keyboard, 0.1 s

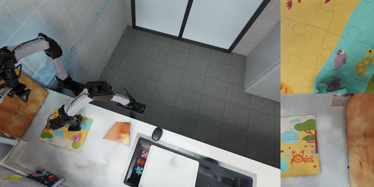R -669 823 365, -15 88 -44, -94 2 35, 92. L -413 1089 279, -4 100 2, -1 -2 100, 44. Camera 1323, 0 90 43, 100 0 0

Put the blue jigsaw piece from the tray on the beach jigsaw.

L> a1 x5
